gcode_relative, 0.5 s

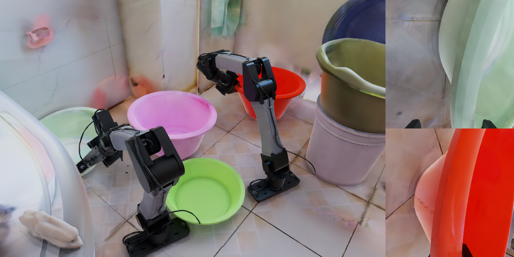R 422 -332 175, 9 -78 -62, -3 -62 78, 19. L 332 310 127, 62 22 -75, 66 36 66, 58. Camera -491 362 875, 68 -35 -64, -45 -89 0

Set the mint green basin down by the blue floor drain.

T1 G91 G1 X0.0 Y0.0 Z0.0 A0.0 B0.0 C0.0 S0.0
T2 G91 G1 X24.4 Y11.5 Z-26.4 A0.0 B-0.4 C0.3 S58.3
